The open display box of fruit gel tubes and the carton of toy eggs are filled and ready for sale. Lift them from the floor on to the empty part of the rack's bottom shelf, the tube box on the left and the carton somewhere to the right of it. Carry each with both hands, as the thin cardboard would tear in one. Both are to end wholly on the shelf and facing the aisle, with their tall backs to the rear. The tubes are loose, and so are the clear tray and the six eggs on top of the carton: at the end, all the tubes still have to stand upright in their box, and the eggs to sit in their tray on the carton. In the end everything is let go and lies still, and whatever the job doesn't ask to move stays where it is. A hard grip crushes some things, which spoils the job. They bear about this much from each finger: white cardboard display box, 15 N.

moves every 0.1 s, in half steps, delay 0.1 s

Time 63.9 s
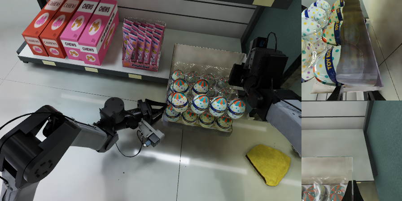C556 R584620369517548586598500481003 L523647344594504534497600498037

R503500588502496504498 L505504582
R501502588502494504498 L505506582504496502490
R501502588502494504498 L505508580504496502490
R501504586502494504498 L505508580504496502490
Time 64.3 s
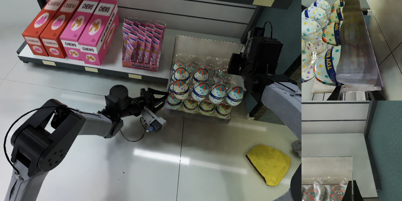C556 R586621383517548586598500481003 L526648358594504534497600498037

R499502584502494504498 L504506576504496502490
R499502580502494504498 L504506574504496502490
R497498558500494504498 L499502552504496502490
R497500552500494504498 L499504546504496502490
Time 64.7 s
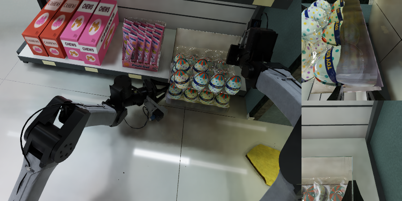C556 R587622392517547587598500481003 L527650367594503534497600498037

R497500550500494504498 L499504544
R497502552500494506498 L499504548504496502490
R495508546500496506498 L498510542
R494508540500496506498 L496510536
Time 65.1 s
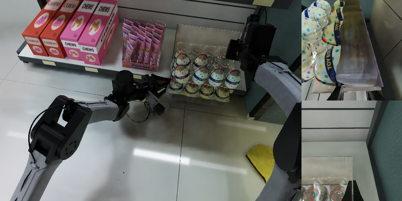C556 R588622398517547587598499481003 L528650372594503534498600498037

R494510536500496506498 L496510530504496504490
R494508532500496506498 L494508526504496504490
R494510530500496506498 L495512524504496504490
R494512528500496506498 L495514524504496502490
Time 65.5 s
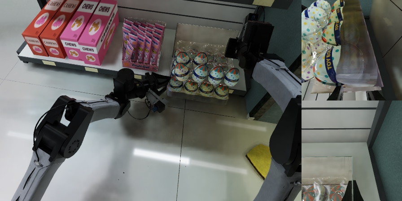C556 R588624400517547587598499481003 L528651375594503534497600498037

R495512524500496506498 L495514520
R493510522500496506498 L495512518504496504490
R491510520500496506498 L493512516504496504490
R491510520500496506498 L493510516504496504490
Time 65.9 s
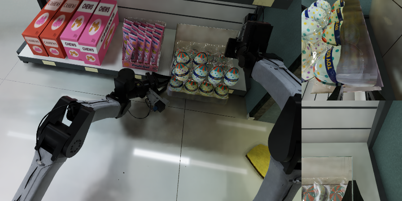C556 R589624401517547587598499481003 L529652376594503534498600498037

R491510518500496506498 L491510516504496504490
R491510518500496506498 L491510514504496504490
R491510518500496506498 L491510514504496504490
R491510518500496506498 L491510514504496504490
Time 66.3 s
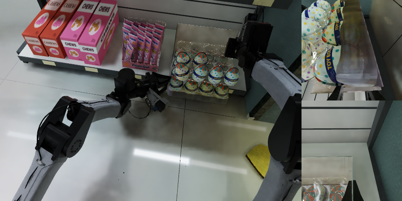C556 R589624402517547587598499482003 L529652376594503534498600498037

R493510514500496506498 L491510512504496504490
R494508508 L494508508
R496506504 L496508504
R496504502 L496508504
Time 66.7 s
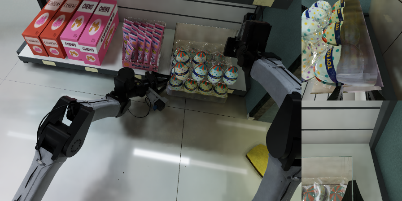C556 R588625404515547587599500483003 L528652377594503535497600498037

R498504500 L496508502
L498508502
L498508502
L498508502
L498508502
L498508502
L498508502
L498508502
L498506502
